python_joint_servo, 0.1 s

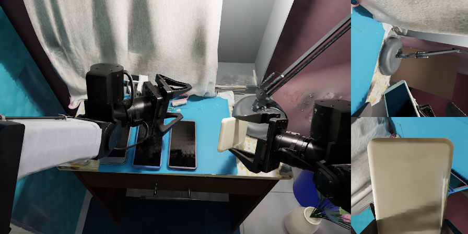R joints 7 83 32 16 -43 103, 336 -76 126, 52 74 -42, -71 10 -70, 70. L joints -8 100 45 28 47 -76, 404 48 144, 50 -81 -31, 25 -21 95, 83. Camera 46 38 581, 59 4 -81, 6 -100 -1
right.servo_j([0.114, 1.457, 0.557, 0.283, -0.746, 1.804])
right.gripper.move(0.070)
left.servo_j([-0.143, 1.740, 0.788, 0.488, 0.822, -1.327])
left.gripper.move(0.083)

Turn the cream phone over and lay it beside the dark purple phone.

right.servo_j([0.115, 1.528, 0.563, 0.656, -0.958, 1.744])
right.gripper.move(0.060)
left.servo_j([-0.147, 1.860, 0.807, 0.771, 1.029, -1.552])
left.gripper.move(0.082)
